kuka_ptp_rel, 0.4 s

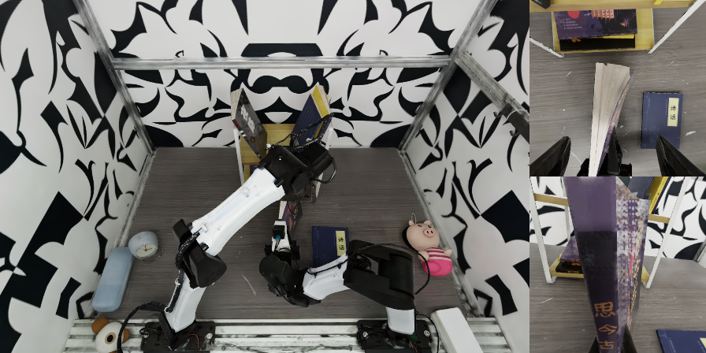R joints 72 113 46 48 79 8, 276 -1 124, 99 -14 -8, -12 -98 18, 9. L joints -53 118 135 -86 -19 -44, 314 -12 264, 45 -7 -89, -8 -100 4, 77. Camera -120 67 891, 62 -1 -78, -1 -100 0

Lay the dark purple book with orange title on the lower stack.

R: PTP_REL {A1 0.05, A2 -0.03, A3 0.08, A4 -0.12, A5 0.04, A6 0.06}
R: GRIP(0.0)
L: PTP_REL {A1 0.05, A2 -0.16, A3 -0.35, A4 0.35, A5 0.15, A6 0.35}
L: GRIP(75.5)
